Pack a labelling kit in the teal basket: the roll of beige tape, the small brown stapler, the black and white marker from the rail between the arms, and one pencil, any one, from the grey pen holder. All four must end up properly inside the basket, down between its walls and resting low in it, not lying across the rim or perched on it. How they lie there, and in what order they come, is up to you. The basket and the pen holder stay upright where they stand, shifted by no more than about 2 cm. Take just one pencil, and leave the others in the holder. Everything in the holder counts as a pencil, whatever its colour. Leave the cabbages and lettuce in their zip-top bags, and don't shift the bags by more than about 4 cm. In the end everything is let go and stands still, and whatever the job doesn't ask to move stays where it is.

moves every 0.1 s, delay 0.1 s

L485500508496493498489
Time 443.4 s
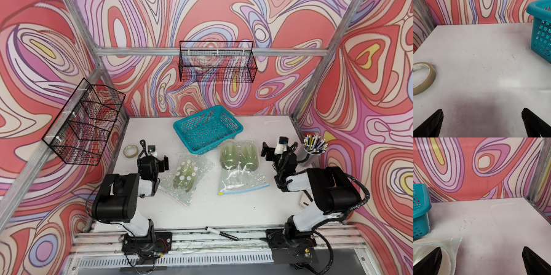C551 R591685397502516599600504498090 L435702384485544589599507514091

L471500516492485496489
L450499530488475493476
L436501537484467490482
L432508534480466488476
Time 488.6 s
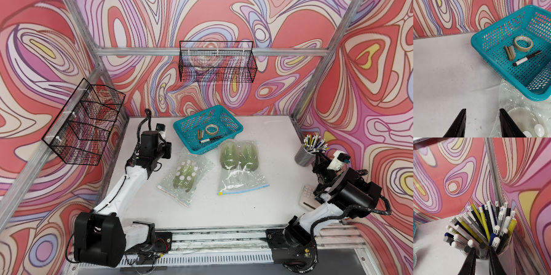C551 R641679378501500600597526499012 L455671382510559580599500487036

R501498501
R500498501
R500498500
R500498500
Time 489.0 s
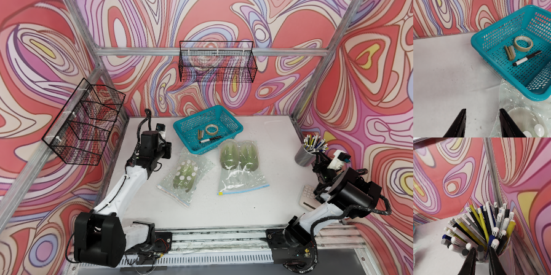C551 R641679379502500600596526498012 L455671382510559580599500487036

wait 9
R500499500500500500487
R500500500500500500487
R500500500500500500495
R500501500500500500495
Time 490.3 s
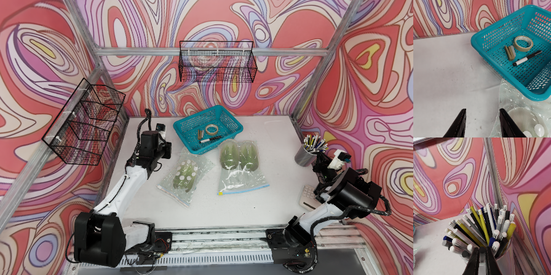C551 R641679379502499600597526498005 L455671382510559580599500487037

R500501500500500500495
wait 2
R503487494
R507474489
R508463486
R508463485
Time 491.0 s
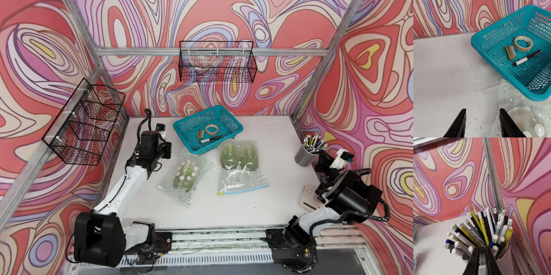C551 R643673377503498600597524498005 L455671382510559580599500487037

R503484491497498504495
R500503496495497506495
R499513500495497507495
R499512500496498505495
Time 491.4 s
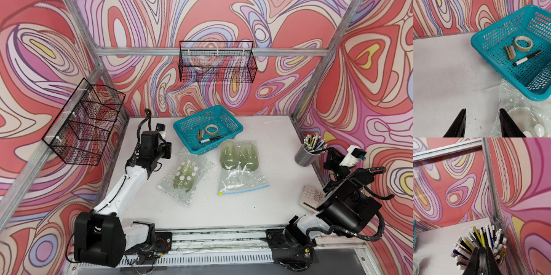C551 R645664374503496600597523498005 L455671382510559580599500487037

R499509500497498503495
R500507500498499502495
R500505500
R500504500
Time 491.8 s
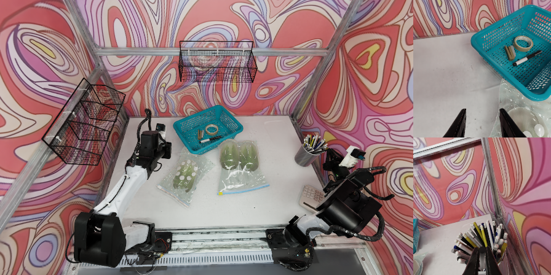C551 R644665374502499600597525498005 L455671382510559580599500487037

R500503500
hold
hold
hold
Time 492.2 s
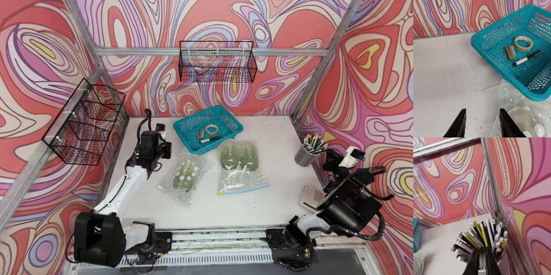C551 R644666374502499600596526498005 L455671382510559580599500487037

hold
R504485494
R508470488
R511452482
R510441479
R508444478
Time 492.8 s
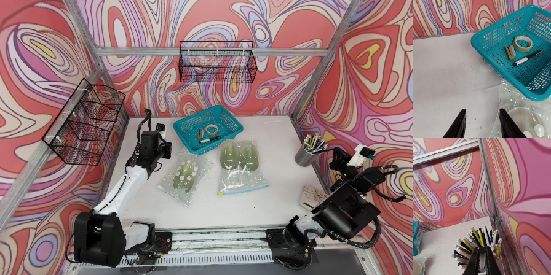C551 R648656370503498600597525498005 L455671382510559580599500487037

R507451478498498504495
R483466481497496511495
R459476484496495516495
R431492489495492522495
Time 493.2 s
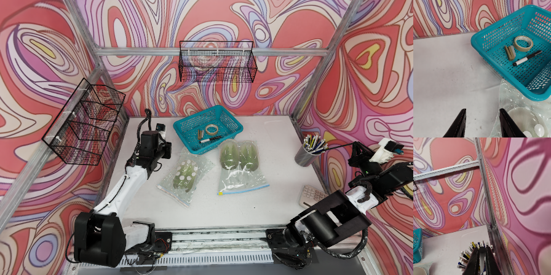C551 R651639363504497600597524497005 L455671382510559580599500487037

R417503493495490526495
R413518498491487529495
R417529501486487532495
R429531508483489531495
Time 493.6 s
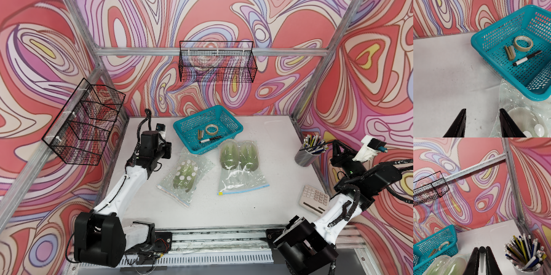C551 R622633360488499599592538512005 L455671382510559580599500487037

R437533512481492529495
R448532518481496526495
R456530522482500522495
R461528531482503520495
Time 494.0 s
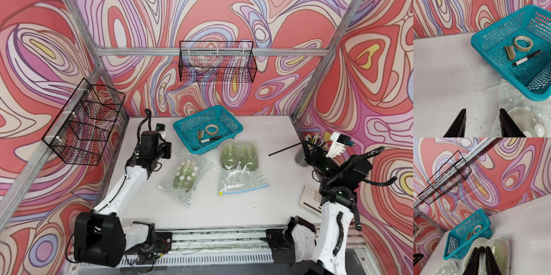C551 R596639363467509594577560521005 L455671382510559580599500487037

R462527538482504519495
R462527550482507518495
R463519557484509516495
R462507562487513514495
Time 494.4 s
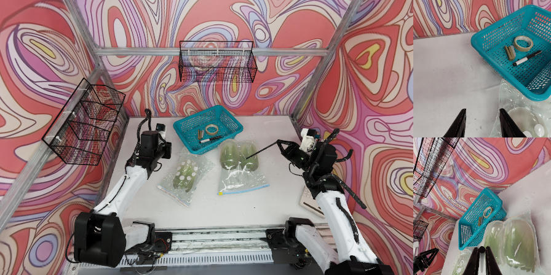C551 R577652374457527586564576508005 L455671382510559580599500487037

R462499564489515514495
R458493563491517513495
R456495562490517513495
R452499559488517513495
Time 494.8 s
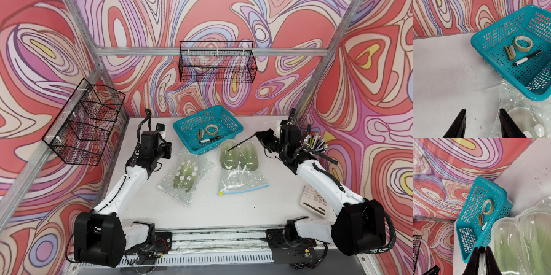C551 R560660394459542581557581487005 L455671382510559580599500487037

R449503556486516513495
R445506550483515512495
R442509545480515511495
R442514540479514509495
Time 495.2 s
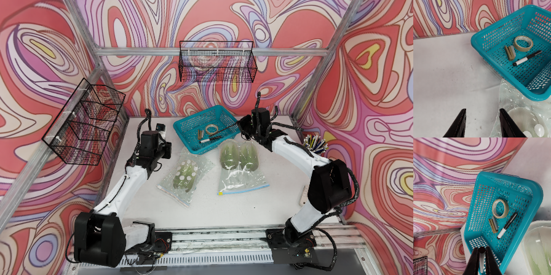C551 R539661412462550578546583469005 L455671382510559580599500487037

R443520536477514507495
R455532530479513504495
R465543524481512502495
R479554517484510499495
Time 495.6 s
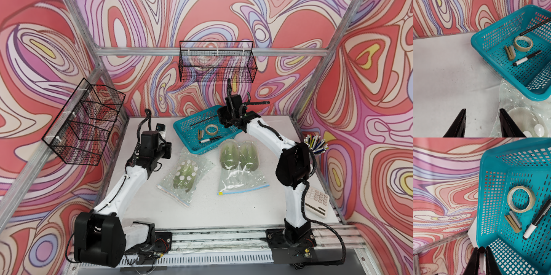C551 R517664427462559571535580452005 L455671382510559580599500487037

R486556517487508498495
R490555516491506497495
R490553518495505497495
R490551518497504497495
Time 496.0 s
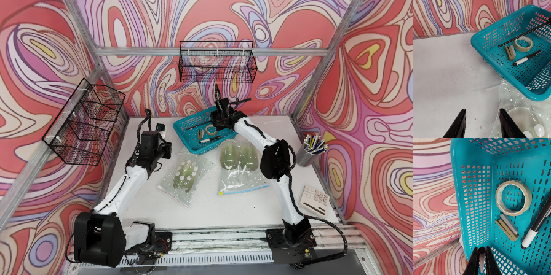C551 R511682433466569565534573440005 L455671382510559580599500487037

R489549520499503498495
R491540517500503498495
R493532513501503499495
R495522509502503499495
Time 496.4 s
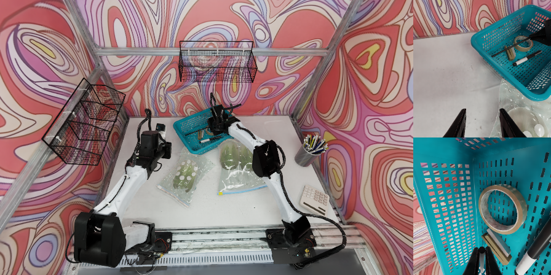C551 R509699437469573561535569436005 L455671382510559580599500487037

R496516508503503500495
R497509507503503500495
R498506505503503500495
R499506504502503499515
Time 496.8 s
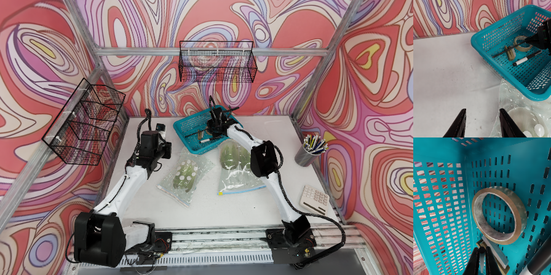C551 R508703438468573561535569436005 L455671382510559580599500487037

R499506503502503499515
R500507502501503499512
R500507502501503499500
R500508501
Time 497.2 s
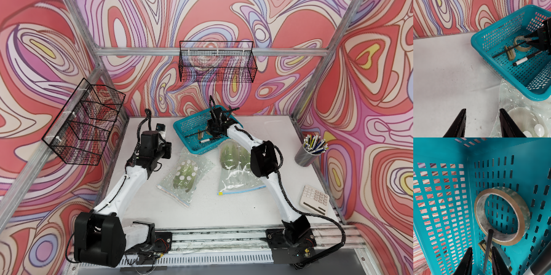C551 R508702439469571563534570437019 L455671382510559580599500487037

R499508500
R499507499
R499504499
hold
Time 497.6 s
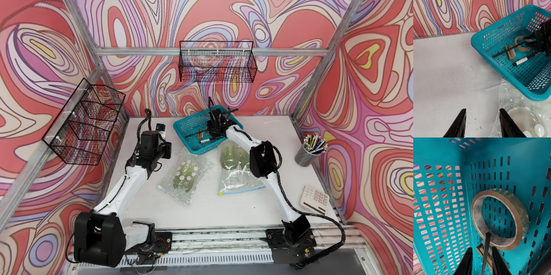C551 R508704439470572563534570437019 L455671382510559580599500487037

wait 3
R501487498
R502475497501500500500
R506457490502500501500
R510438483503500502500
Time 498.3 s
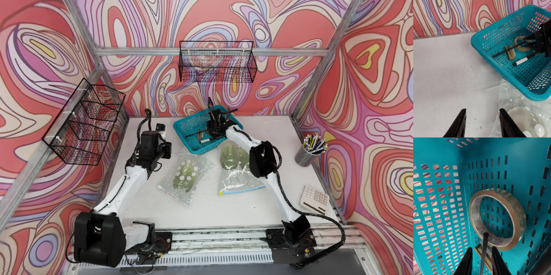C551 R508705439471573563534569436019 L455671382510559580599500487037

R515417475505499502500
R518400471508498502500
R528406465512492496500
R539424459515486488500
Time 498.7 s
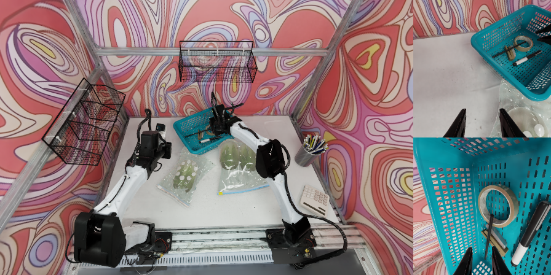C551 R512689432471572563534570437019 L455671382510559580599500487037

R550453456517480478506
R554468460520476473506
R557474465523474470507
R558472467525473468500
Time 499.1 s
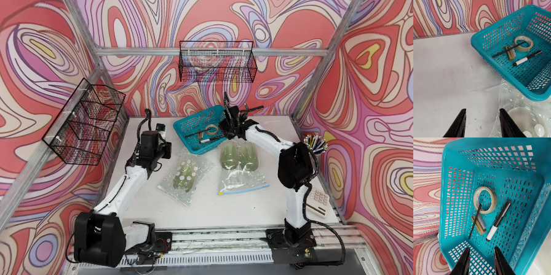C551 R527681416472571565558566452025 L455671382510559580599500487037

R555467467526471467505
R554463466526471467500
R554465465525471466505
R555470463523471464500
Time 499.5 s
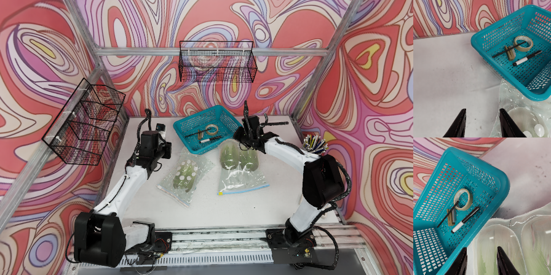C551 R546679403477568570585549481032 L455671382510559580599500487037

R553475462520472464505
R551479461519472464500
R540482468515476469500
R529485474512479474500
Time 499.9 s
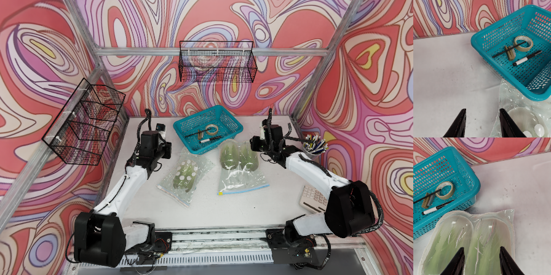C551 R566675391483563576598518507037 L455671382510559580599500487037

R513487485509484484500
R504493490505488491500
R499494494503492496500
R497492496503494498500
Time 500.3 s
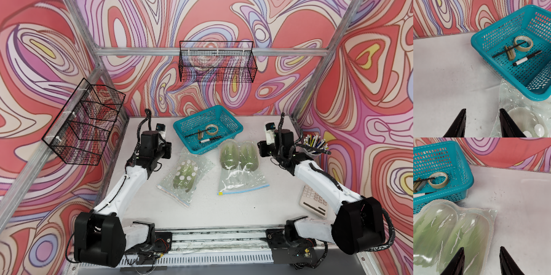C551 R572674388484560578598500520037 L455671382510559580599500487037

R498492496503496500500
R498492496502496501500
R498492496502497501500
R499494497
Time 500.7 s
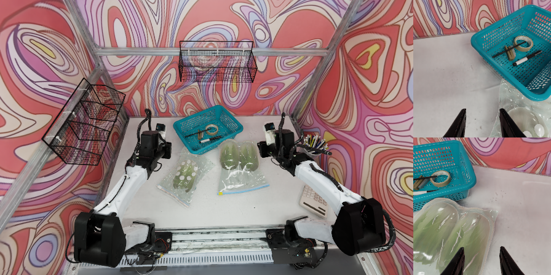C551 R571673387482560578597499523037 L455671382510559580599500487037

R499497498
hold
R501502500
R501502500
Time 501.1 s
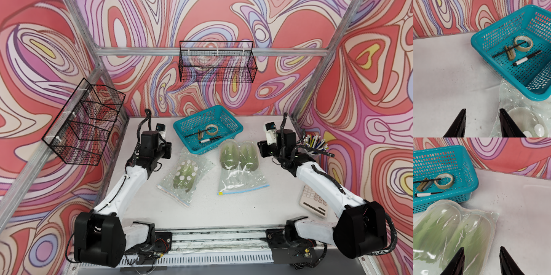C551 R571671387480558579597499525037 L455671382510559580599500487037

R501502500
R501502500
hold
hold
hold
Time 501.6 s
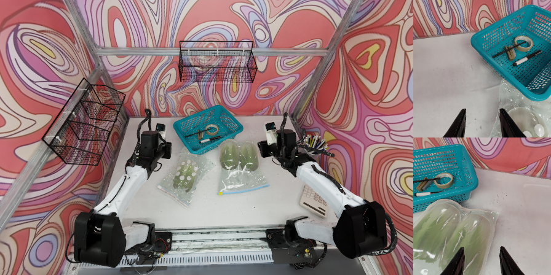C551 R571671386480559579597499525037 L455671382510559580599500487037

hold
hold
hold
hold
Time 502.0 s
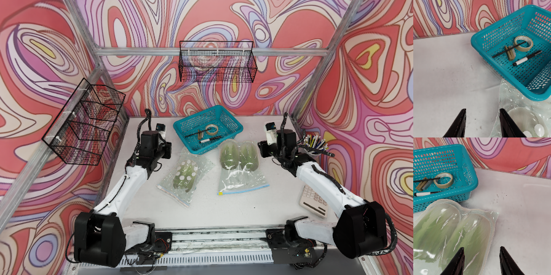C551 R571672386480559579597499525037 L455671382510559580599500487037

hold
hold
hold
hold
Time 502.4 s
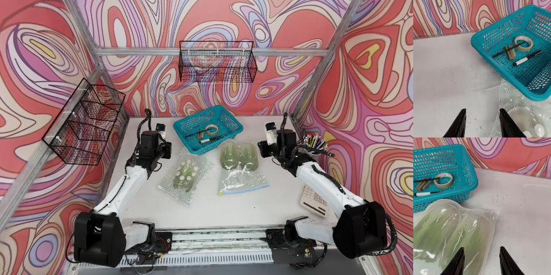C551 R571672386480559579597499525037 L455671382510559580599500487037

hold
hold
hold
hold
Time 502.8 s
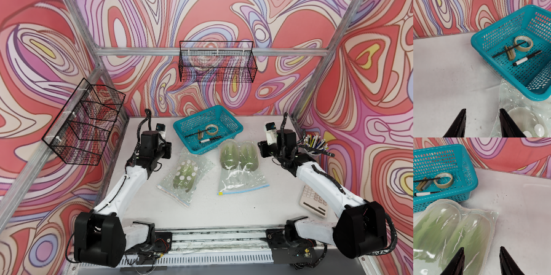C551 R571672386480559579597499525037 L455671382510559580599500487037

done
